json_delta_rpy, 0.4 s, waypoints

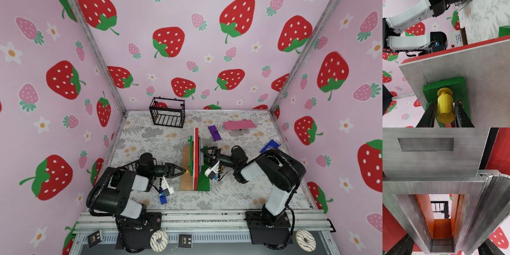R 280 1 158, 31 95 0, 0 0 100, 72. L 189 96 152, -2 -100 -3, 24 3 -97, 22. Camera -117 65 878, 62 -1 -78, -1 -100 0

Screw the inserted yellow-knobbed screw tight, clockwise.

{"right": {"position": {"x": -0.6, "y": 0.1, "z": 0.3}, "rotation": {"roll": 0.3, "pitch": 0.1, "yaw": 0.2}, "grip": 0.34}, "left": {"position": {"x": 10.5, "y": 1.0, "z": 0.5}, "rotation": {"roll": 0.5, "pitch": -1.1, "yaw": 2.5}, "grip": 0.40}}
